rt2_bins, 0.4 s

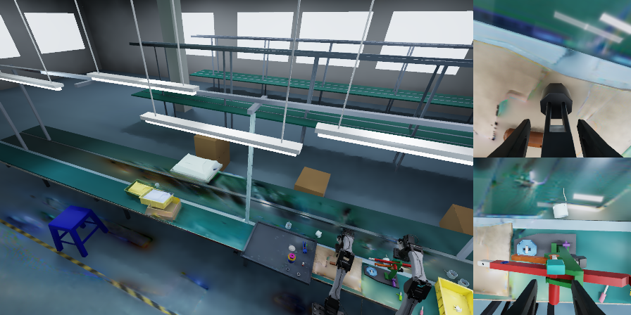R 420 -242 260, 37 -3 -93, -7 -100 1, 40. L 482 103 68, 11 1 -99, 18 -98 1, 54. Camera -861 589 1754, 80 25 -54, 30 -95 0

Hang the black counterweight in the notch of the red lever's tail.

0 128 128 128 128 128 128 141 128 128 127 128 127 128 104
